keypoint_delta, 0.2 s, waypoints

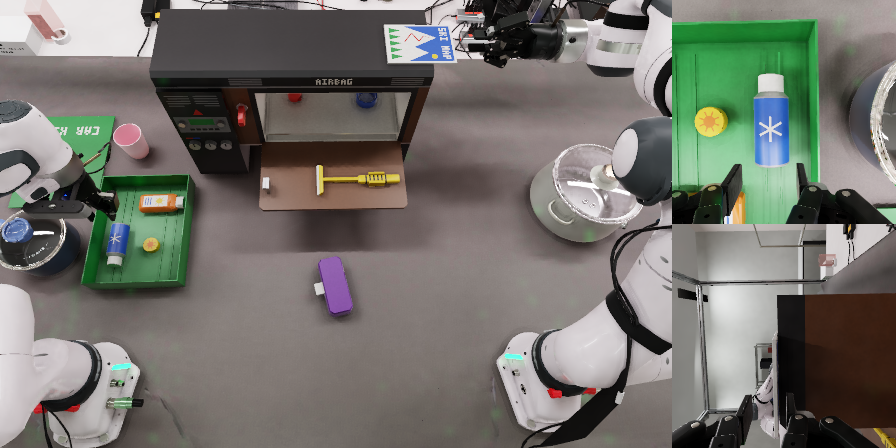R 331 647 714, -100 0 -3, 0 100 0, 32. L -556 932 407, 0 99 -13, -100 0 -3, 49. Camera 1049, 3 92 39, 100 -3 0

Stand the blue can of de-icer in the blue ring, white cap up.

R500500500500504500500495500 L502513479492503508513501510
